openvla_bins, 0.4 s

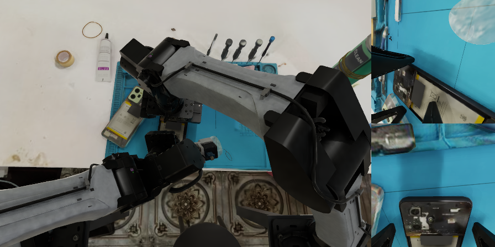R -32 -21 597, 1 29 96, 99 11 -4, 95. L -31 38 576, 19 -36 91, 14 93 34, 0. Camera 587, 0 -29 -96

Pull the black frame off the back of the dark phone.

130 129 130 127 132 127 255 128 128 131 128 129 128 1
